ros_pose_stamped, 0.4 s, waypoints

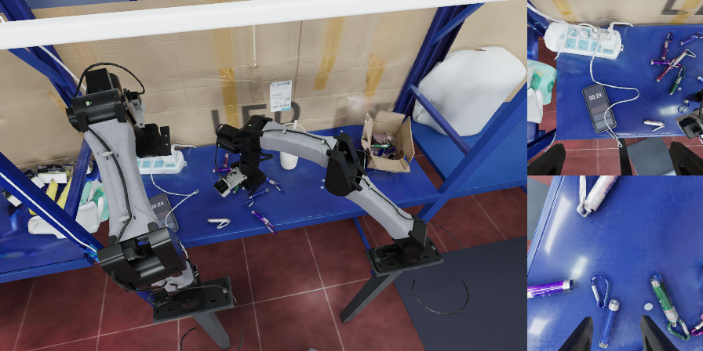R 287 116 63, -6 16 -99, 88 47 2, 44. L 273 346 310, 49 -2 -87, -2 -100 1, 92. Camera -248 159 815, 61 -12 -79, -19 -98 -1
right_pose: {position: {x: 0.2875, y: 0.1163, z: 0.0625}, orientation: {x: -0.510, y: -0.856, z: -0.052, w: 0.067}}
right_gripper: {position: 0.0437}
left_pose: {position: {x: 0.2726, y: 0.3461, z: 0.3099}, orientation: {x: 0.968, y: -0.011, z: 0.251, w: 0.008}}
left_gripper: {position: 0.0920}

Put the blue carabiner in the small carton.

right_pose: {position: {x: 0.2686, y: 0.1173, z: 0.0207}, orientation: {x: -0.483, y: -0.872, z: -0.033, w: 0.073}}
right_gripper: {position: 0.0431}
